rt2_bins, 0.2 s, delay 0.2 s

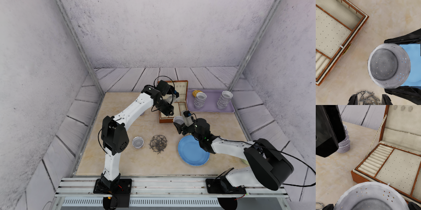R 338 -79 156, 77 56 -32, 58 -81 -1, 77. L 359 -20 214, 14 -51 -85, -79 -57 22, 26. Camera -121 50 851, 65 1 -76, 0 -100 -1

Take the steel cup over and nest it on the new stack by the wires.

0 128 128 129 128 128 128 74 128 128 128 128 128 128 182
